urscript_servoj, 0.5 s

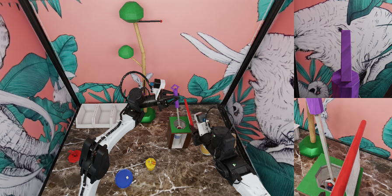R joints 17 58 51 -10 2 -10, 349 -200 298, 92 25 -31, 31 -94 17, 41. L joints -31 126 114 35 56 -19, 430 -114 408, 2 -98 22, -100 -2 0, 18. Camera -48 15 882, 70 1 -71, 0 -100 -1
servoj([0.3041, 1.0101, 0.8823, -0.1758, 0.0367, -0.1741]) # right
rq_move(141) # right
servoj([-0.5326, 2.1999, 1.9932, 0.6036, 0.9814, -0.3286]) # left
rq_move(206) # left

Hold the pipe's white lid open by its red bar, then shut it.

rq_move(143) # right
servoj([-0.4681, 2.1703, 2.0090, 0.9358, 0.9304, -0.6695]) # left
rq_move(255) # left
